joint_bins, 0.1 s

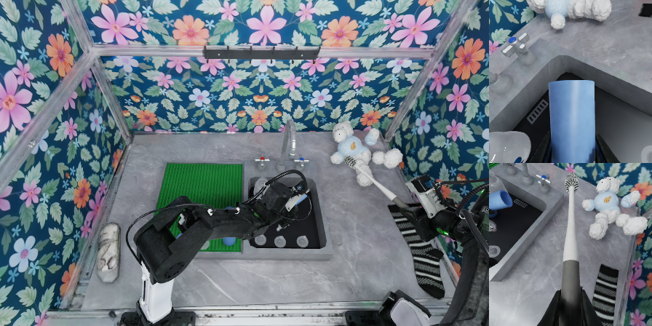R joints -40 51 56 -61 -40 -58, 230 -354 245, 72 22 -66, 44 -88 19, 19. L joints -51 108 60 14 -6 10, 335 -78 104, 59 -57 -57, -78 -60 -20, 38. Camera -116 86 856, 63 -2 -77, -1 -100 1

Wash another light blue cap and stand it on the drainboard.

134 126 131 125 133 125 0 134 129 125 138 140 142 74
